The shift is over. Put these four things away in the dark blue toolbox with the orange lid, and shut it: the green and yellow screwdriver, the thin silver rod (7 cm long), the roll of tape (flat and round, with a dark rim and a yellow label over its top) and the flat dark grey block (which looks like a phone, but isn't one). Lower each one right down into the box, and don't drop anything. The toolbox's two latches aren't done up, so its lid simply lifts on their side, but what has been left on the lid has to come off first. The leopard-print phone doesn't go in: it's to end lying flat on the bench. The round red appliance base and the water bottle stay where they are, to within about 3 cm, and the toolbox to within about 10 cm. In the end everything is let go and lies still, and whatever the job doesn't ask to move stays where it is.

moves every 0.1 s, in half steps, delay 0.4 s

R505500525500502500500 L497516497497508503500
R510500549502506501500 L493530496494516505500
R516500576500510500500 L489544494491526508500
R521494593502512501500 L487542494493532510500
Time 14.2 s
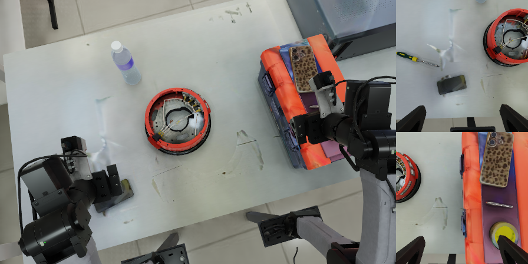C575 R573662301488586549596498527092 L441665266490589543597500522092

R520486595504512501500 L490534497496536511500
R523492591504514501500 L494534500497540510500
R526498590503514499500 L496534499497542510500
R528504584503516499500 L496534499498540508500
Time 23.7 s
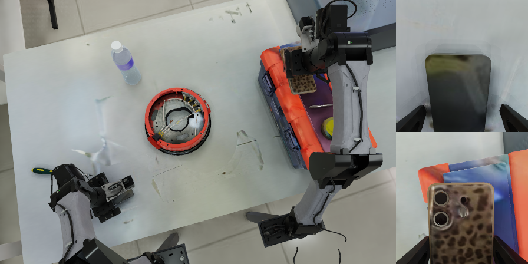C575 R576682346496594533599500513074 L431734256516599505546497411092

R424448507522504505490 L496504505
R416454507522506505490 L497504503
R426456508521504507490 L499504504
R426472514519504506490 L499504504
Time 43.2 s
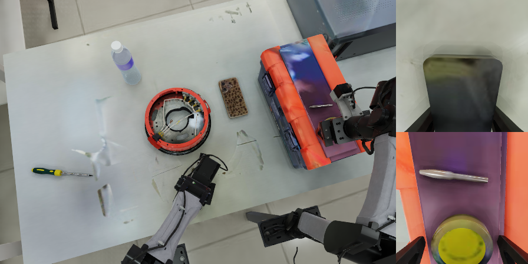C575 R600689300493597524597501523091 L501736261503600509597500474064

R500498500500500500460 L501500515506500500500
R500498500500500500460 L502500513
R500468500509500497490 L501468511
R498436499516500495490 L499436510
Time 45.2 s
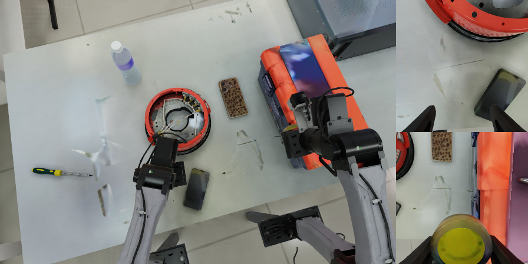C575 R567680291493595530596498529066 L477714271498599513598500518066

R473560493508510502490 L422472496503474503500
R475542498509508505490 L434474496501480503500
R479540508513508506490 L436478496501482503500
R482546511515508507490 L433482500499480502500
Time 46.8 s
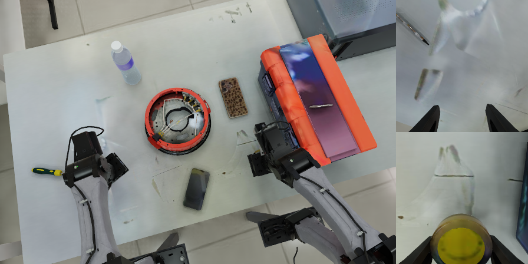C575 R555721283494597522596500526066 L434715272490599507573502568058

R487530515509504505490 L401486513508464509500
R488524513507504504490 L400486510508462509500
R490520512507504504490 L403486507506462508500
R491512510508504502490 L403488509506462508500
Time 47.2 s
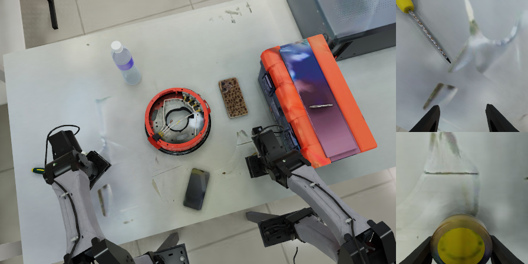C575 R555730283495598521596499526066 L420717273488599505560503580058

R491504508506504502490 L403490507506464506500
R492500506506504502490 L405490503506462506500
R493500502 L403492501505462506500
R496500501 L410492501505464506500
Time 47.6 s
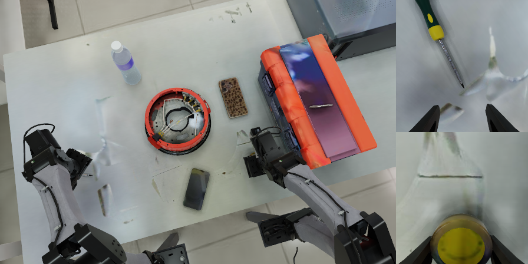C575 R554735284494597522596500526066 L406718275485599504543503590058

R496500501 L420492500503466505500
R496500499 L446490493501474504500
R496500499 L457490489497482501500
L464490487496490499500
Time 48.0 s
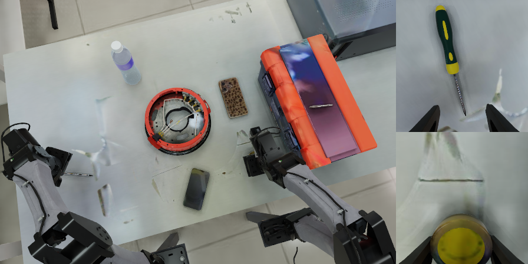C575 R554735285494597524597500526066 L391720277482598504526501597058

L464490488496492499500
L469492484496494499500
L479492481495496496500
L485488482495496496500
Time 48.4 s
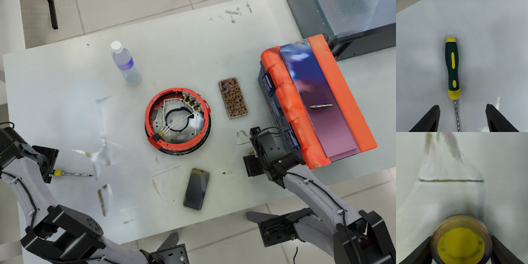C575 R554735285493597524597500526066 L381722279479598504515499599058

L486490485495498496500
L488492486495500496500
L488496484495500496500
L491496482495500496500
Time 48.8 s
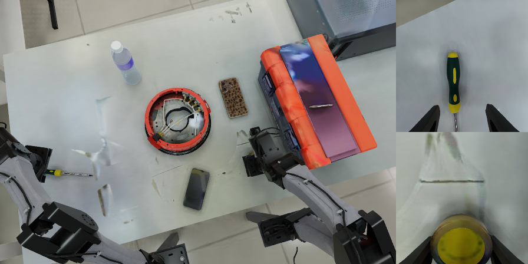C575 R553735285494597525597500525066 L376723279479598504512499599058

L495492484
L497486484
L498484487
L499484485
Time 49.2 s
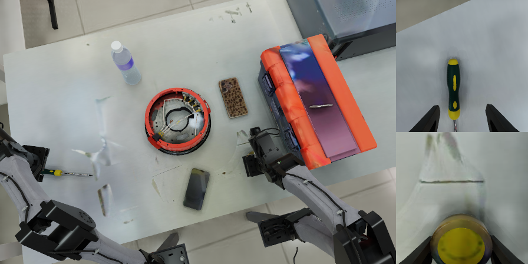C575 R553735285494597525597500524066 L374724279479598503511499599058

L500484485
L500486485
L500486485
L500486485
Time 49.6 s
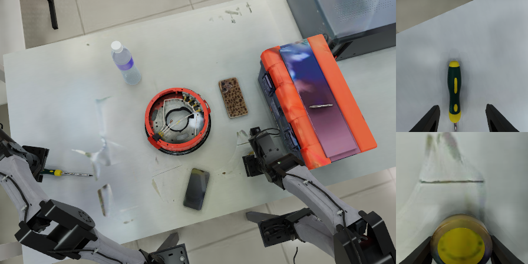C575 R553735285494597525597500524066 L373725279480598503510499599058

L500484485
L500486485
L500486487
L500490487
L499490489
L499490489
L499490489
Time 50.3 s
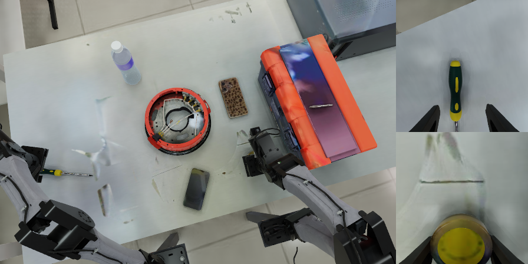C575 R553735285494597525597500524066 L373724278480598502510500599058

L499490491
L499488489
L499490489
L499490489
L499490489
L499490491
R501500498498498499525 L501490492
R500500500498498499525 L499490491
R500500500498500499522 L501490490
L501490490
L501490490
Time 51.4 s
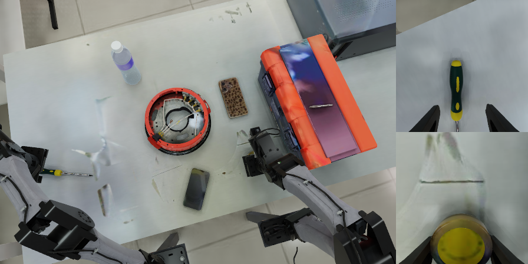C575 R553735285494597525597500524067 L373724278480598502510500599058

L501490490
R499468502 L507508483
R499438502 L515528480498506499500
R496436507 L514528481
R489418513507510504500 L508528488
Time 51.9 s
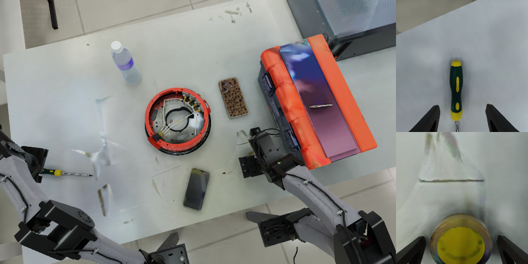C575 R553736285494597525597500524090 L373724278480598502510500599058

R490414505508520502500 L492514506509502511500
R493426502506522502500 L489506507509502511500
R489420503508534501495 L489506507509502511500
R487418502508546501495 L486506510509502511500
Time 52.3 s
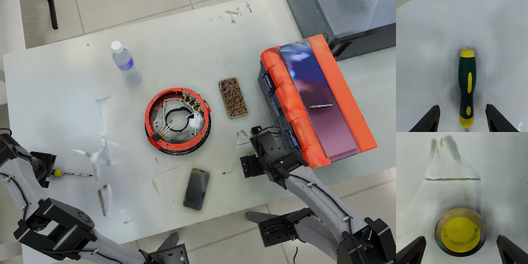C575 R553730285494597525597500524090 L377732274486599497512505599058

R486406506512556502490 L490512505508500509500
R492398512514562502493 L492516504506500508500
R512400516515566500489 L497516501505500506500
R526402519515566500493 L499516497
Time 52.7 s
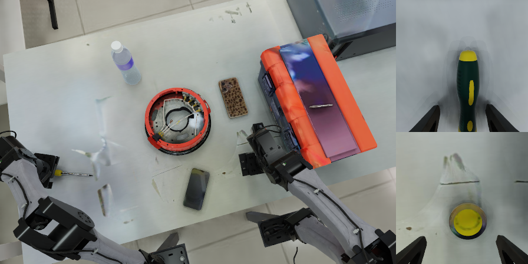C575 R550720284494596527599501516087 L377736274485599498513504599057

R539410523515564499490 L501516498
R545414525516562497493 L501514496
R550418528518560497490 L504514495
R553418532520560498493 L504514495
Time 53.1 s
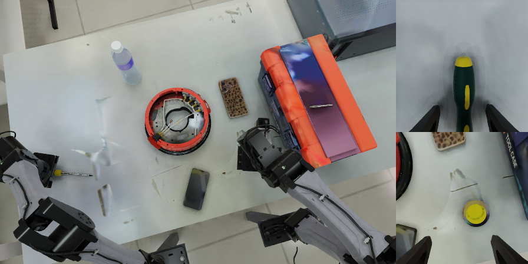C575 R546705285498594534600505492074 L376736275482598501513502599057

R561420534521560498490 L504516495
R566420538522562497493 L504514495
R571424541522560497489 L504514493
R572426544523560495493 L504516493
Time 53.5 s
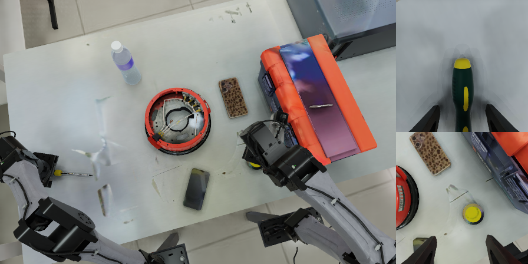C575 R549692288505591541594509467061 L375736275481598501513501599057

R580432546523560495500 L504514493
R581436549521560492500 L504514493
R587444551519560492500 L504514493
R588448553519558492500 L504514493
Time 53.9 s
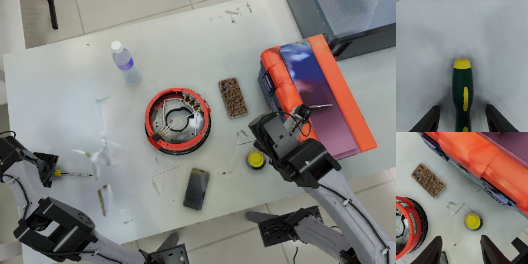C575 R556681293515587547582516444048 L375736275481598501513501599057

R592458554518558491500 L504516493
R594462555518558491500 L504514493
R595470558516558490500 L504514493
R595476558516558490500 L504514493
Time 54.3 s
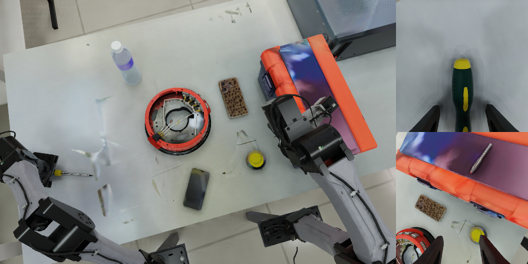C575 R566673301528583548563521426046 L375736275481598501513501599057

R571480540513542492500 L504514493
R565488533511540493500 L504514493
R561490532511538493500 L504514493
R562492535511538493500 L504514493
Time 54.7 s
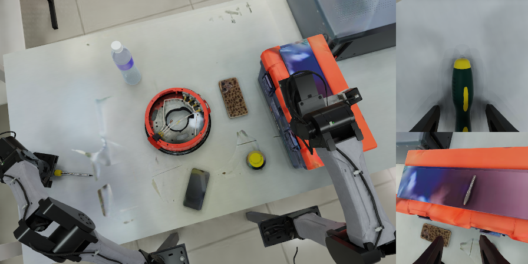C575 R578670309542580543541526413046 L375736275480598502513501599057

R556504528504532493500 L504514493
R545506523502524492500 L504514493
R540504519500520494500 L504514493
R536502518500518494500 L504514493
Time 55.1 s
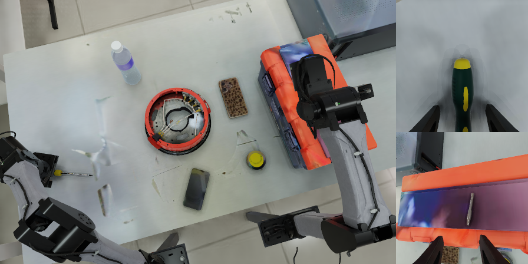C575 R586670315549578537525528407046 L375736275480598502513501599057

R533500515502516492500 L504514493
R529502509500512494500 L504514493
R527504508498510493500 L504514493
R525510508496510492500 L504514493
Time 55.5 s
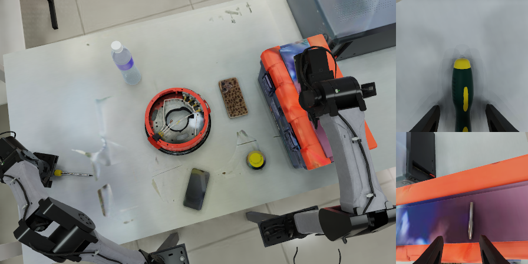C575 R590673317553579531516527405046 L375736275480598502513501599057

R525512508495510494500 L504514493
R523508507498508493500 L504514493
R522502505498508493500 L504514493
R522502505498508493500 L504514493
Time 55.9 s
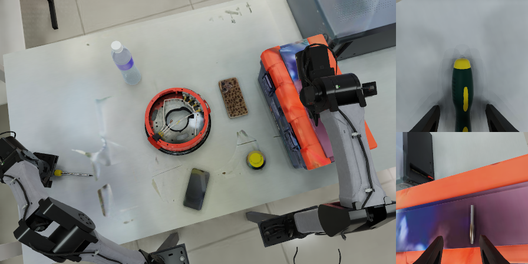C575 R591675318553579529514526404046 L375736275480598502513501599057

R520502504500508494500 L504514493
R520500504500508494500 L504514493
R520500504500508494500 L504514493
R520500504498506493500 L504514493
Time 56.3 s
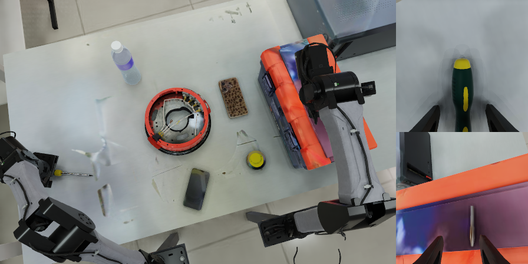C575 R592676319554580528513525404046 L375736275480598502513501599057

R520500504498506493500 L504514493
R520500504498506493500 L506514494
R520500504498506493500 L506514494
R522500505498506493500 L504514493
R520500504498506493500 L504514493
R520498504500506494500 L504514493
R516496503500506494500 L504514493
R516494503500506494500 L504514493
R516494503500506494500 L504514493
R516494501500504494500 L504514493
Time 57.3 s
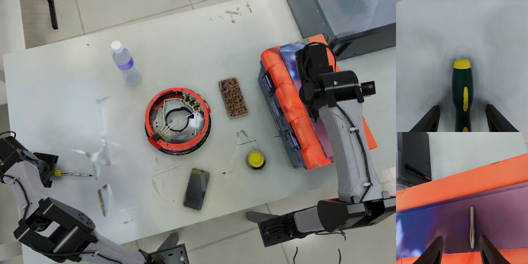C575 R592677319554580527512524404046 L375736275480598502513501599057

R516492501502504494500 L506514494
R516492501502504494500 L506514494
R516492501502504494500 L504514493
R516492501502506494500 L504514493
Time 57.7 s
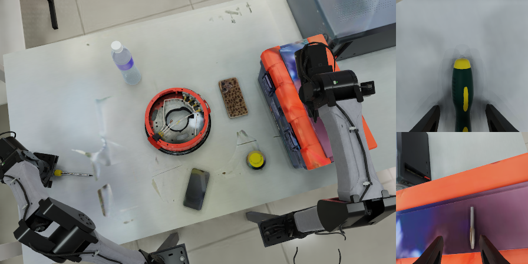C575 R592677319554580527512524404046 L375736275480598502513500599057

R516492501502506494500 L504514493
R515492500502504494500 L504514493
R512494502502504494500 L506514494
R512494502 L504514493
R512494502 L504514493
R510494501 L504514493
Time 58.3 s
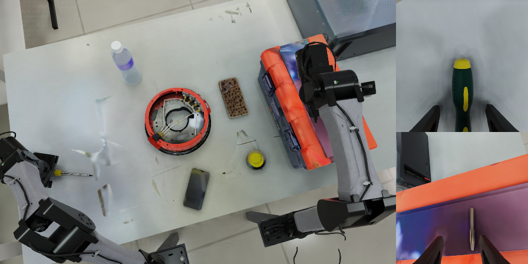C575 R593677319555580526511524404046 L375736275480598502513500599057

R510494501 L504514493
R508496502 L504514493
R508496502 L506514494
R508496502 L506514494
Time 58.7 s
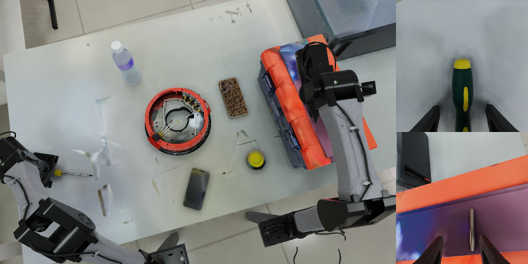C575 R593677319555579526511524404046 L375736275480598502513500599057

R508496502 L506514494
R506496502 L504514493
R506496502 L506514494
R506496502 L504514493
R504496501 L504514493
R504498501 L504514493
R503498503 L506514494
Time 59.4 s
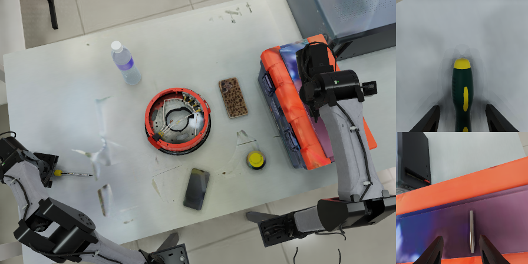C575 R594676319556579526511524404046 L375736275480598502513500599057

R504498501 L504514493
R504498501 L504514493
R504498501 L506514494497500497460
R504498501 L504514493497500497460
R504498501 L506514494497500497461
R503498503 L508514494497500495480
L508514494497500495481
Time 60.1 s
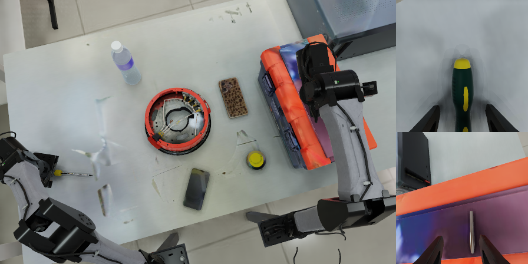C575 R594676319556578526511524404046 L375736275479598503513500599048

L509514492497500495481
L509514492497500495490
R501518498491498501500 L509484492497500495490
R502538494484498503500 L508454494497500495490
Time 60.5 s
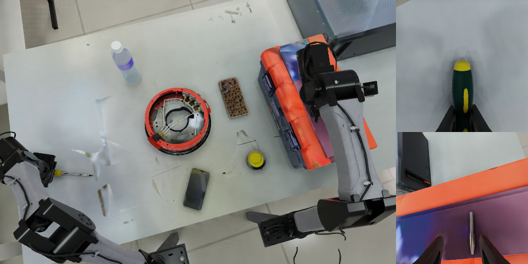C575 R594676319557578526510524404046 L375736275479598503513500599019

R502536494484496503500 L508452494
R499542491482496505500 L532440498499508497490
R495548490477494505500 L551428506503516503490
R493556489475492507500 L571414508505522506490
R491550489477492507500 L558414514508520507490
R490544486479492508500 L560414523510522507490
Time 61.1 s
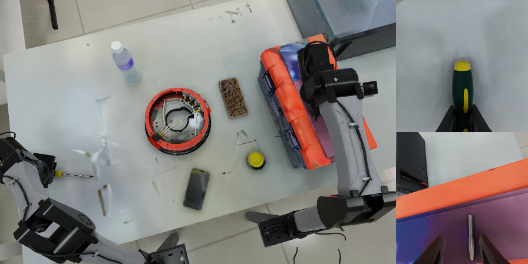C575 R596678319558579523509522403046 L376736274481598501513502599019

R489536488481494507500 L568426517509524505490
R489540488479494508500 L586436513508526502490
R492538487479494506500 L570438518509522505490
R490534484481494507500 L569434522511522506490
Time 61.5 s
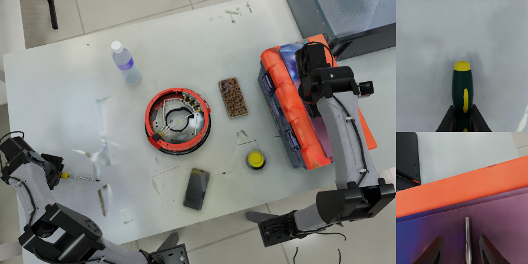C575 R596683319557580518509516402046 L384731273482598501520503598019

R491526482483494507500 L573434521513524504490
R491528482483494507500 L587436517511526504490
R491528482483494507500 L569440520513522504490
R491526482483494507500 L569440522514522502490
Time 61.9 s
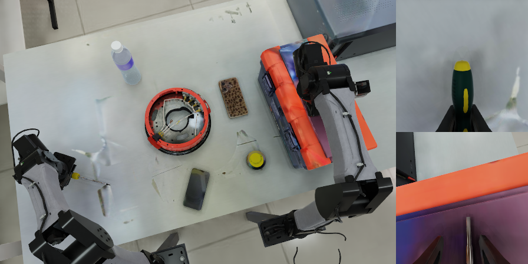C575 R596686320557581515509512401046 L395727273482598502531504595019

R491524482483494507500 L576444520512522502490
R491524482484494505500 L591444516511526499490
R491522482484494505500 L577446516511522499490
R491520482484494505500 L576446512511522499490
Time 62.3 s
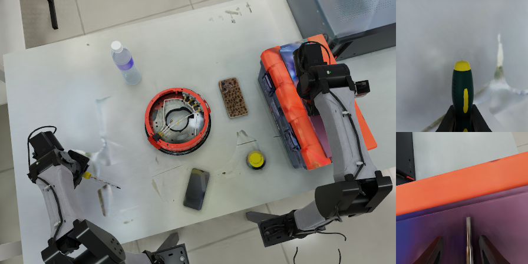C575 R596686320557581514509512401046 L406723274482598504541503591019

R492520481486494506500 L582448507509522499490
R491518482486494506500 L597448504509526499490
R491518482486494506500 L580450505509520497490
R491518482486494506500 L579452502509520497490
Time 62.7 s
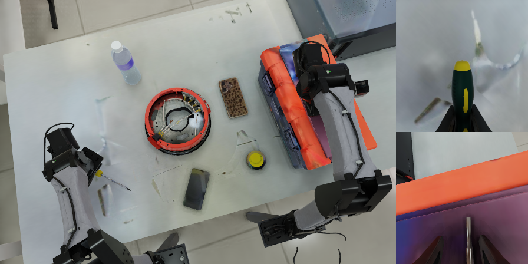C575 R596687320556581514509511401046 L417719277482598508551502586019

R491518482486494506500 L581454503508520496490
R491518482486494506500 L600454502508524496490
R493516483488494505500 L582456501508518496490
R494514486491496503500 L578456498509516497490
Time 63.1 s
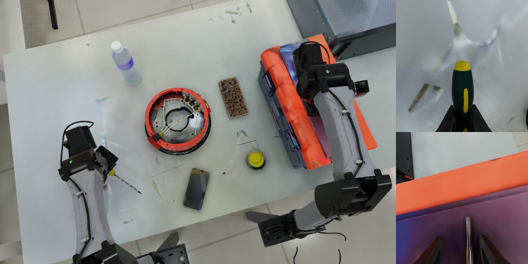C575 R596687320556581514509510401046 L428716278483598512561501579019

R496508492493498502500 L581458496510514495490
R496506492 L598458496510518495490
R496506492 L581460496510514495490
R496506492 L577460495510514495490
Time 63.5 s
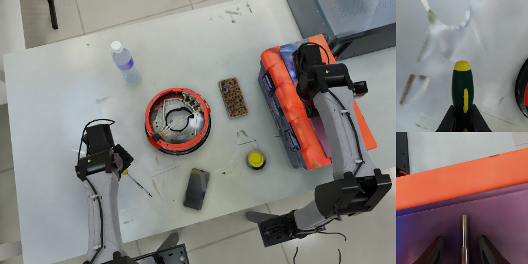C575 R595688318555583512511507401046 L440713279484598515571501571019

R496506492 L579462496510514495490
R496506492 L595462497510518495490
R496506492 L577462495510514495490
R495506494 L573464494511512493490
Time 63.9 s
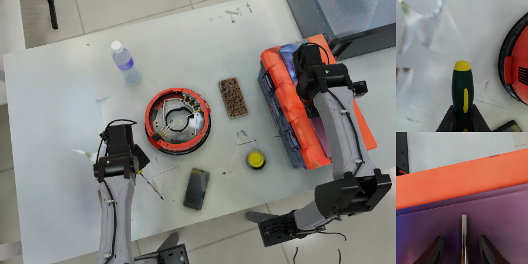C575 R595689318555583511511506401046 L452711280487597518578499562019

R495506494 L575464495513512494490
R495506494 L592464496513518494490
R497506495 L575466496513514494490
R497506495 L572466498514512494490
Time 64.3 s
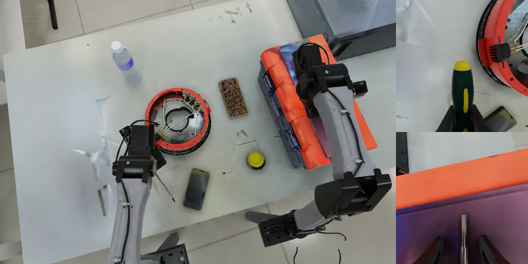C575 R595689318555583511511506401046 L464709281489597521585498553019

R497506495 L575468501517514493490
R497506495 L593468504519518492490
R497506495 L571466508519512492490
R497506495 L571468514522512490490
